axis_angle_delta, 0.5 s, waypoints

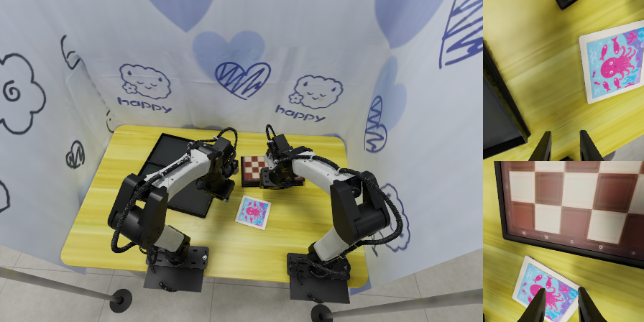R 255 -51 67, 8 32 -94, 17 -94 -30, 31. L 188 96 86, -7 -22 -97, -41 -88 23, 26. Camera -185 24 889, 55 2 -83, 7 -100 2

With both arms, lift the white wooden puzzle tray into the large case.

right position: -9.4 -1.8 -1.9; rotation: 0.01 0.37 -0.93 23.5; gripper: 2.9
left position: 0.4 -4.0 -4.1; rotation: -0.25 0.26 0.93 12.6; gripper: 2.7
